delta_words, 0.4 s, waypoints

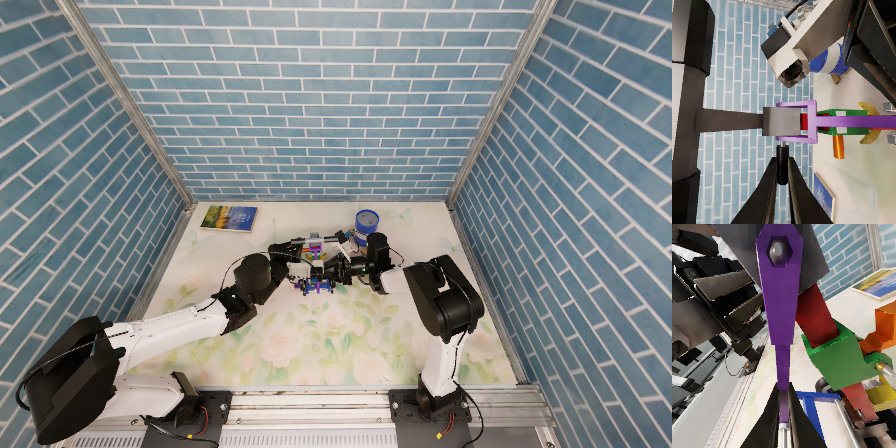R -42 659 366, -99 5 -13, -8 56 82, 9. L -97 576 409, 43 14 89, 2 99 -17, 12. Camera 801, 1 77 64, 100 -1 0

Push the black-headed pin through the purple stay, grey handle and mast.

R near 1 tipaway 0 close 9 L right 3 up 1 near 2 cw 1 close 2
